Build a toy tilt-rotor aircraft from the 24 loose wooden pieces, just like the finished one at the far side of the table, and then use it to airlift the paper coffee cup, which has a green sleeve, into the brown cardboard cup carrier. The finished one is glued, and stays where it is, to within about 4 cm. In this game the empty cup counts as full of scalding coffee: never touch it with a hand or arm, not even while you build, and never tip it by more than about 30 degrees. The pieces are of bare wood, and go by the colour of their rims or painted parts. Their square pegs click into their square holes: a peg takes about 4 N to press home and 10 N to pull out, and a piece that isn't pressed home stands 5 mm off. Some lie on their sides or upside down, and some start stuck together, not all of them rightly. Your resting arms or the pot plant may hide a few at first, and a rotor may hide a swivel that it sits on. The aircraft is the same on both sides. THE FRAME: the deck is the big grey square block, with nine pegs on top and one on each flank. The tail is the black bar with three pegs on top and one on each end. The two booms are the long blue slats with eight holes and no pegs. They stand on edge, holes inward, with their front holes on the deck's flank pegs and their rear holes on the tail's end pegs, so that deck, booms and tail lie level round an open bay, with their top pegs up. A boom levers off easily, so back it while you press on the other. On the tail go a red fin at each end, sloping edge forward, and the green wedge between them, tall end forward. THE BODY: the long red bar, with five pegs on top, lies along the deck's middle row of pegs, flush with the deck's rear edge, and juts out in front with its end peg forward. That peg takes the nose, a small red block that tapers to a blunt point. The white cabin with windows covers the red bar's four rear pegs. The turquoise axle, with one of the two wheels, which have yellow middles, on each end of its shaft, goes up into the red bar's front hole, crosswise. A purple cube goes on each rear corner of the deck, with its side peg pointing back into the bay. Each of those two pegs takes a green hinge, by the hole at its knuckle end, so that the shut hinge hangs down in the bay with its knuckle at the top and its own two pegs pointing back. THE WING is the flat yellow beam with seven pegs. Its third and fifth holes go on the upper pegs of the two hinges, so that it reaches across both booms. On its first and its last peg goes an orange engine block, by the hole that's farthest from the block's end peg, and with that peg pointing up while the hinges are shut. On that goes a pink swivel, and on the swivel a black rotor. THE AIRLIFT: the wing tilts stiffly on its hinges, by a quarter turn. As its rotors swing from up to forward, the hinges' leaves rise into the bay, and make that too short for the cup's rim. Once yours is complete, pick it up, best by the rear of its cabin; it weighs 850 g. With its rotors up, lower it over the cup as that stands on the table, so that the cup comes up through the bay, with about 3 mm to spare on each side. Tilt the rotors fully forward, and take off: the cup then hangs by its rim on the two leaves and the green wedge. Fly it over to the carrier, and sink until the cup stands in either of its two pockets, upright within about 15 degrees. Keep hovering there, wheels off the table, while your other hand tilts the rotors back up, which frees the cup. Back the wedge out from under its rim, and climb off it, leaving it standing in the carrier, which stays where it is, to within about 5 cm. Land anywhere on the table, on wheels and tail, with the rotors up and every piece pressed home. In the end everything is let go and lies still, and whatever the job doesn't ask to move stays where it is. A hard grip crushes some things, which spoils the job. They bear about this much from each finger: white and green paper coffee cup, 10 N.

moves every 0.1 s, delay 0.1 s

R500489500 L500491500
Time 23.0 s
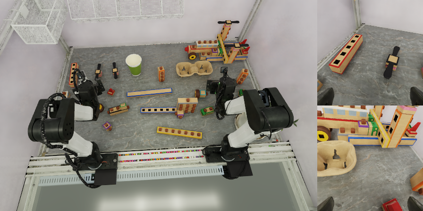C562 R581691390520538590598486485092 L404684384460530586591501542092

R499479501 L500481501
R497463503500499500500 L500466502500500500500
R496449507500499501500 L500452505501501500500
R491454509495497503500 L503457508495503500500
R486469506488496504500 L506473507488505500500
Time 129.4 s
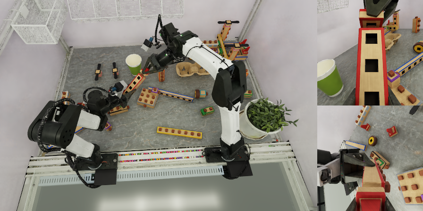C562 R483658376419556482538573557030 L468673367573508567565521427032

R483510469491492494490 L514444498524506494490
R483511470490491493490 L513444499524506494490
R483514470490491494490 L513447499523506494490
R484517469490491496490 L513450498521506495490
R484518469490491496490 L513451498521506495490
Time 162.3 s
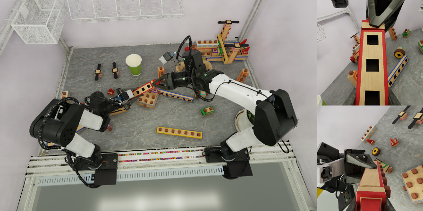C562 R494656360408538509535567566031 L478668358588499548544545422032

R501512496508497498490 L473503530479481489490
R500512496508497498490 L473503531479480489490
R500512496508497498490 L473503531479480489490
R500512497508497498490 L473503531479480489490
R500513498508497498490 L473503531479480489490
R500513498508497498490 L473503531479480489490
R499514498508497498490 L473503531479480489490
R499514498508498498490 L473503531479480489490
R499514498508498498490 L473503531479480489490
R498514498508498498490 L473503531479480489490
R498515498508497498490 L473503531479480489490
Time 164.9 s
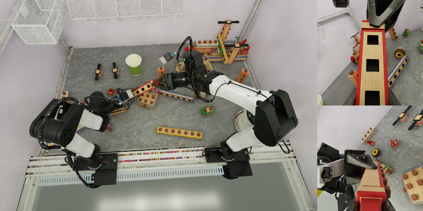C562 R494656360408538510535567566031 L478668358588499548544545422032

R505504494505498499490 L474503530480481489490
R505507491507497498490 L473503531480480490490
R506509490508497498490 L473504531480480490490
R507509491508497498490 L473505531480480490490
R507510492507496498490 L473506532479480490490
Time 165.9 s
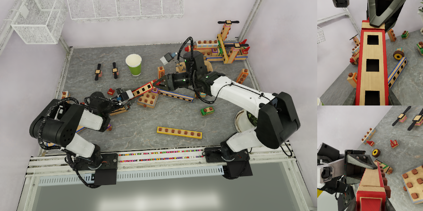C562 R494655359408538511535566567031 L479667358588498547543545422032

R501513493506496498490 L471506533478479490490
R501513494506496498490 L471506533478479490490
R501513494506496498490 L471506533478479490490
R501513494506496498490 L471506533478479490490
R502513494506496498490 L471506533478479490490
R502513494506496498490 L471506533478479490490
R501513494506496498490 L471506533478479490490
R501513493506496498490 L471506533478479490490
R502509495506497500490 L471506533478479490490
R504504497505499502490 L471506533478479490490
R504506495507498502490 L471506533478479490490
R506508493509498503490 L471506533479479490490
R506508493509497502490 L471506533479479490490
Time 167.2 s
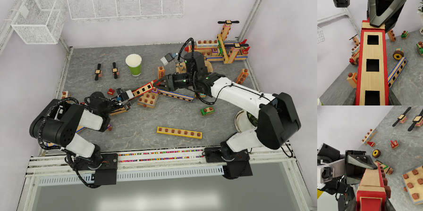C562 R495655358407535513534566567031 L479667357589498546542546422032

R504508494509497501490 L471506534478479489490
R502509495508496500490 L470506535477478489490
R502509495508496500490 L470506535477478489490
R502509495508496500490 L470506535477478489490
R502509495508496500490 L470506535477478489490
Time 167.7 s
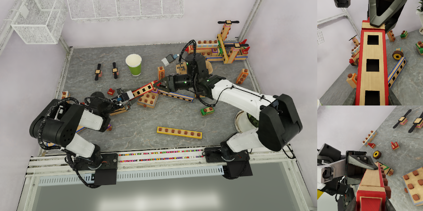C562 R495655358407534513534566567031 L479667357589498546542546422032

R502509495507496500490 L470506535477478489490
R502509495507496499490 L470506535477478489490
R502509495507496499490 L470506535477478489490
R502509495507496499490 L470506535477478489490
R502509495507496499490 L470506535477478489490
R502507496506497500490 L470506535477478489490
R502505496505498500490 L470506535477478489490
R504507494508497500490 L470506535477478489490
R505509492510497501490 L470506535477478489490
R505510492511496501490 L470506535477478489490
R503510493510496500490 L469506535477478489490
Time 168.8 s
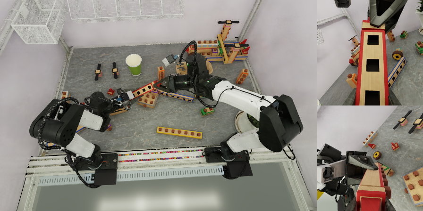C562 R495655357406532514533566568031 L479667357589498546541547422032

R501511494509496499490 L469506536476477489490
R501511494509496499490 L469506536476477488490
R501511494509496499490 L469506536476477488490
R501510494509496499490 L469506536476477488490
R501510494509496499490 L469506536476477488490
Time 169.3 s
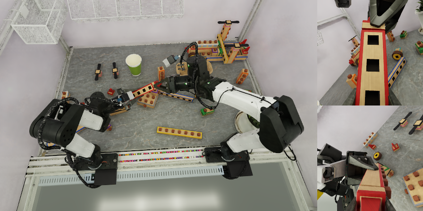C562 R495655357406532514533565568031 L479667357589498546541548422032

R501511494509496498490 L469506536476477488490
R501510494509496498490 L469506536476477488490
R501511494509496498490 L469506536476477488490
R501511494509496498490 L469506536476477488490
R502510493509496498490 L469506536476477488490
R504510492510495498490 L468506536476477488490
R502511492510495498490 L469506536476477488490
R501512492510495498490 L469506536476477489490
R500513492510495498490 L469506536476477489490
R500513492510495498490 L469506536476477489490
R500513492510495498490 L469507536476477488490
R500514493510496498490 L469507536476477488490
R500514494509496498490 L469507536476477488490
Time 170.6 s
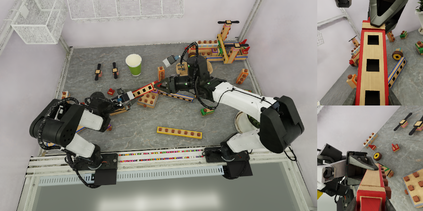C562 R495655357406531515533565569031 L479667357589498546541548422032

R500514494509496498490 L469506536475477488490
R499514494509496498490 L468506536475477488490
R499515494509496498490 L468506536475477488490
R498515494509496498490 L469506536475477488490
R498515494509496498490 L469506536475477488490
R498515494509496497490 L469506536475477488490
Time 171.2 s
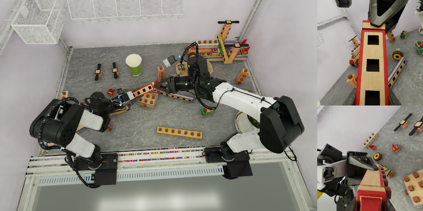C562 R495655357406531515532565569031 L479667357589497546541548423032

R497516494509496497490 L469506536475477488490
R497516494509496497490 L469507536475477488490
R496516494509496497490 L469507536475477488490
R496517494509496497490 L469506536475477488490
R495517494509496497490 L469507536475477488490
R495518494509496497490 L469507536475478488490
R495518494508496497490 L469507536475478488490
R495518494508496497490 L469507536475478488490
R495519494508495497490 L470507536475478488490
R496519494508495497490 L470507536475477488490
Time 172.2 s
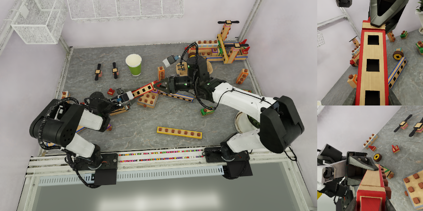C562 R495655357406530516532564570031 L479666357589497546541549423032

R496519494508495497490 L470507535475478488490
R496519494508495497490 L470508536475478488490
R496519494508496497490 L470508536475478488490
R496519494508495497490 L471508535475478488490
R496519494508495497490 L471508535474478488490
R499509497504498498490 L471508535474478488490
R502498500500500500490 L471508535474478488490
R503502497503498499490 L471508535474478488490
R504505495506496498490 L471508536475477489490
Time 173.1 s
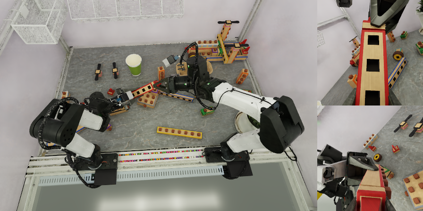C562 R495654357406531516533565569031 L479666357589497545541547422032

R504508491509494498490 L470508536476477490490
R505510490510493497490 L470508536476477490490
R505509490510493497490 L470508536476477490490
R506509490510493497490 L470509536476477490490
R504510490510493497490 L470509536476477490490
R503511490510493497490 L470509537476477490490
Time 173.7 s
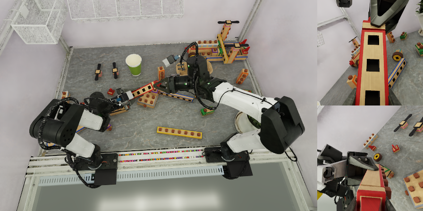C562 R495654357406531516533564569031 L479666357589497545541547422032

R501512491510493497490 L470509537475477490490
R500513491510493497490 L469509537475477490490
R500513491509493497490 L469509537475477490490
R500513491509494497490 L470509537475477490490
R500512491509494497490 L470509537475477490490
R501512491509494497490 L470509537475477490490
R501513492509494497490 L469509537475477490490
R501513492509494497490 L470509537475477490490
R501513491509494497490 L470509537475477490490
R501513491509494497490 L470509537475477490490
R501509493507496499490 L470509537475477490490
R502506495506498500490 L469509537475477490490
R502509493508498500490 L470509537475477490490
R503511491510497500490 L470509537475477490490
R503513490511496500490 L469509537475477490490
R502513491511496499490 L469509538475476489490
R500513492510496499490 L469509538474476489490
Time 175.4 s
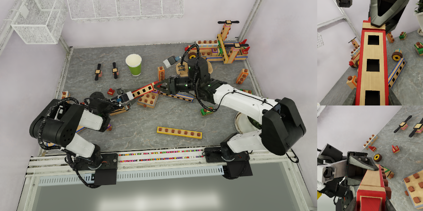C562 R495655356406529517532564570031 L479666356590497544540549423032

R500513493509496498490 L469509538474476488490
R501513494509496498490 L469508538474476488490
R501512494509496498490 L469509538473476488490
R501513494509496498490 L469509538473476488490
R501513494509496498490 L469508538473476488490
R501513494509496498490 L469508538473476488490
R501513494509496498490 L469509538473476488490
R501513494509496498490 L469508538474476488490
R501509494507497499490 L469508538473476488490
R501506494505498499490 L469508538473476488490
R502508493507497499490 L469509538473476488490
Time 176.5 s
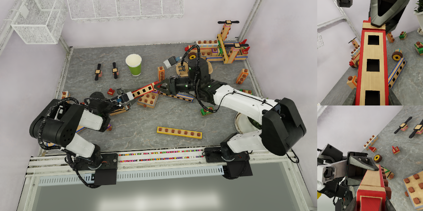C562 R496654356406529517532563570031 L479666356590497544540549423032

R503511491509496498490 L469509538474476488490
R503512491510496498490 L469509538474476488490
R502513491510496498490 L469509538473476488490
R501514492509496498490 L468509539473476488490
R500514492509496498490 L468510539473476488490
R501514492509496498490 L468510539473476488490
R501514493509496498490 L468510539473476488490
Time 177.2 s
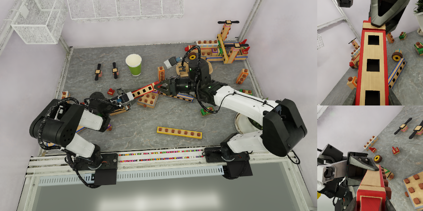C562 R496654356406528518532563571031 L480666356590496544540550423032

R502514494509496497490 L468509539473475488490
R502514494509496497490 L468509539473475488490
R501514493509496497490 L468509539473475488490
R501514493509496497490 L468509539473475488490
R501514493509496497490 L468509539473475488490
R502514494509496497490 L468509539473475488490
R504513492509496497490 L468509539473475488490
R506512491509495496490 L468509539473475488490
R503513490509495496490 L468509539473475488490
R501514490509495496490 L468510539473475488490
R500515490509495497490 L467510540472475488490
